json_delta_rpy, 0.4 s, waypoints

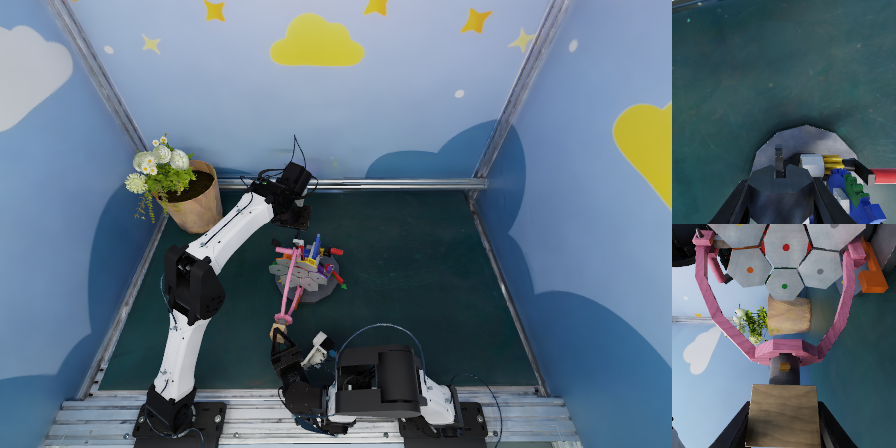R 159 81 117, 90 43 -1, -1 -1 -100, 38. L 477 55 172, 45 -9 -89, -22 -98 -1, 42. Camera -122 -54 889, 63 0 -77, 0 -100 0

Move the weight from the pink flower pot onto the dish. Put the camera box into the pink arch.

{"right": {"position": {"x": 4.6, "y": -0.9, "z": -0.6}, "rotation": {"roll": -0.1, "pitch": -0.1, "yaw": -0.1}, "grip": 0.00}, "left": {"rotation": {"roll": 0.0, "pitch": 0.0, "yaw": -0.1}, "grip": 0.00}}
